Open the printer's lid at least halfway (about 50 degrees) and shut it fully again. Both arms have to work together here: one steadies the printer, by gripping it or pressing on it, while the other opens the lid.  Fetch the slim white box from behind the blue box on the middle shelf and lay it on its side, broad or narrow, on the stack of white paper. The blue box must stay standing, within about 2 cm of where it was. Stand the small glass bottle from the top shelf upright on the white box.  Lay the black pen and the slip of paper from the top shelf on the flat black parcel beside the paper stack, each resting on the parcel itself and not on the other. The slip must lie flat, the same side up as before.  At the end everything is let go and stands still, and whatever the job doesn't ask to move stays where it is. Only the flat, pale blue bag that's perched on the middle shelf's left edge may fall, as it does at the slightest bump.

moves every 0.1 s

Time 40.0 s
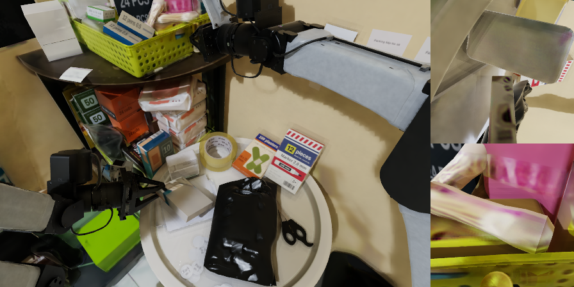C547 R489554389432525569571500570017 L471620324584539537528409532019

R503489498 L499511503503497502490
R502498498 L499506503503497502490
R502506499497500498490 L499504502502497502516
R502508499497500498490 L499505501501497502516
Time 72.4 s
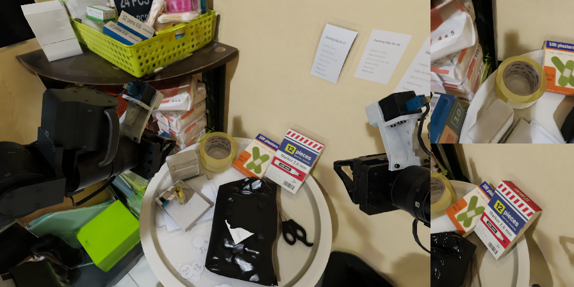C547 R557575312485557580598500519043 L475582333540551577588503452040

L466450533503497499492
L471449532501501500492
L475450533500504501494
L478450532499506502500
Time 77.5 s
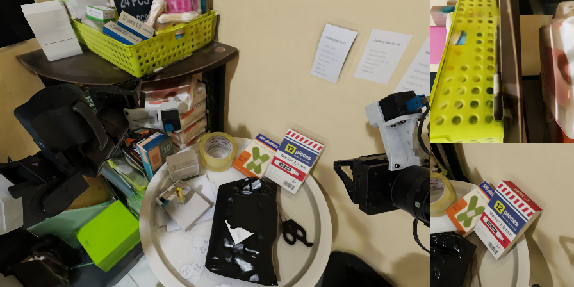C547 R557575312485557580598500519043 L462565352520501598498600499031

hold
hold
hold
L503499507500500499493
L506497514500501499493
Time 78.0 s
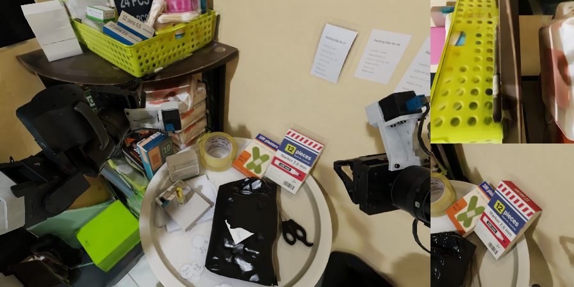C547 R557575312485557580598500519043 L463566353520502598497600498026

L507495519500501499492
L507486521502500498495
L503479521504499497500
L501480520504499497500
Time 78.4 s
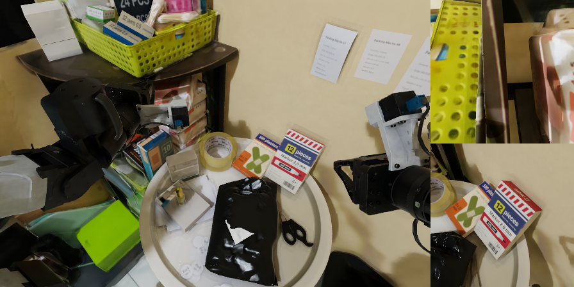C547 R557575312485557580598500519043 L466568359521505598496600496020

L499484516503499497500
L499486514503499497500
L499485509503499497500
L499485507503499497500
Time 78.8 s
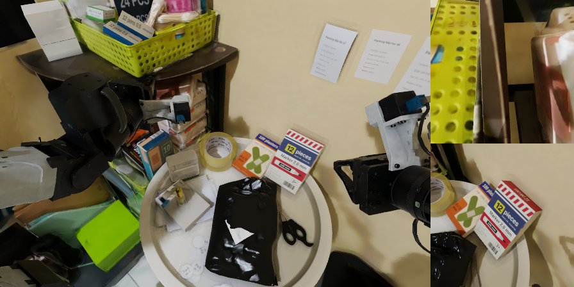C547 R557575312485557580598500519043 L466568361521505598496600496020

L498484505503499497500
L498484505503499497500
L498485505503499497493
L498485505503499497493
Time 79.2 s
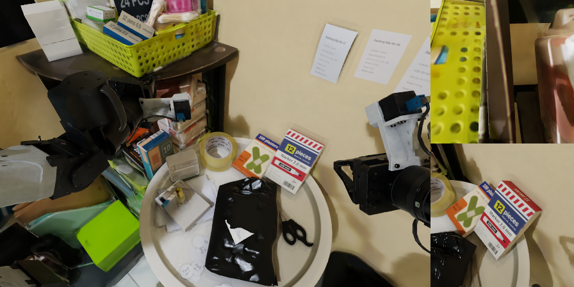C547 R557575312485557580598500519043 L466567362522504597496600497016

L497488504503499498490
L496493503502498498491
L496497502501498499493
L496500501
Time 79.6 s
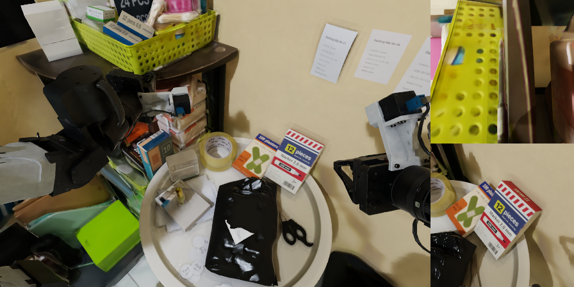C547 R557575312485557580598500519043 L467564362523501597498600500000

L497502501
L497502501
L497502501
L497502501
L497502501
L497502498498497501500
L497502495497496502500
L500497487497497502500
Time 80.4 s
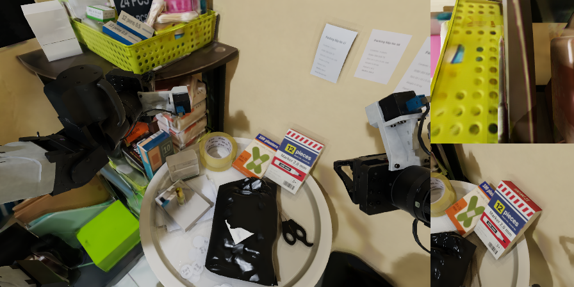C547 R557575312485557580598500519044 L466564362520502598498600499000

L504494480498498501500
L506492478
L510492478
L512496481499504501500
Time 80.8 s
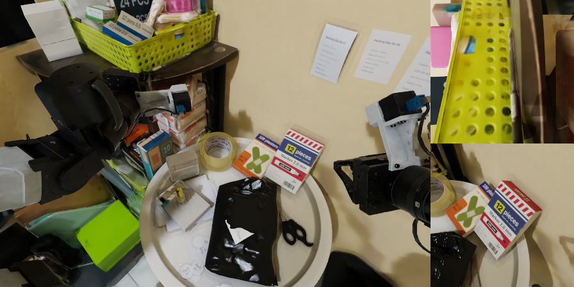C547 R557575312485557580598500519044 L466561358515501599498600499000

L512497483499505501500
L512497484499506501500
L513497485499506501500
L514496485500506500500
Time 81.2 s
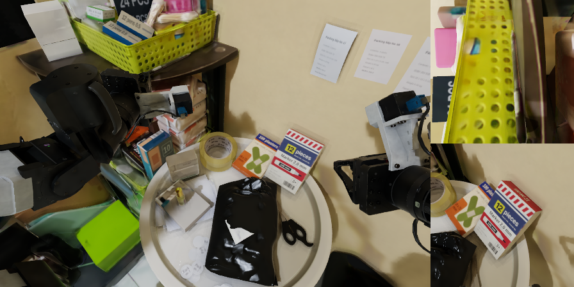C547 R557575312485557580598500519044 L466560355515502599498600499000

L514496485500506500500
L513495486500506500500
L511496488500506500500
L510497490500506500500
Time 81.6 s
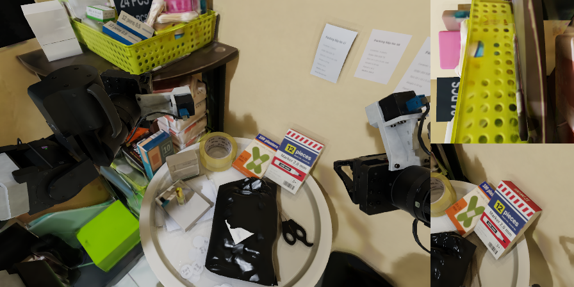C547 R557575312485557580598500519044 L467559353515501599498600499000

L511498491500506500500
L511498492500506500500
L511498492500506500500
L511498492500506500500
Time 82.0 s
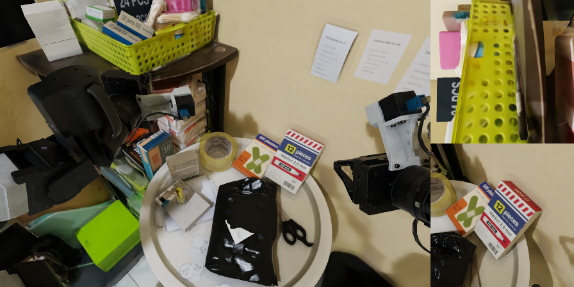C547 R557575312485557580598500519044 L468559353516501599498600499000

L509498493500506500500
L507499495500505500500
L505501498500503500500
L504502499
